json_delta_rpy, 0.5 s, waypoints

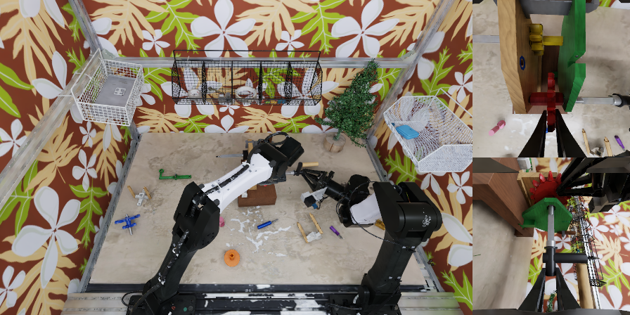R 415 -177 139, 66 75 -2, 1 1 100, 15. L 387 -26 160, 50 3 -87, 7 -100 1, 9. Camera -125 85 874, 64 -1 -77, -1 -100 0

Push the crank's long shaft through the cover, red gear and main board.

{"right": {"position": {"x": -3.4, "y": 16.9, "z": -1.6}, "rotation": {"roll": 0.6, "pitch": 0.8, "yaw": 0.4}, "grip": 0.00}, "left": {"position": {"x": -0.5, "y": -0.1, "z": 0.9}, "rotation": {"roll": 0.0, "pitch": -0.1, "yaw": 0.0}, "grip": 0.00}}
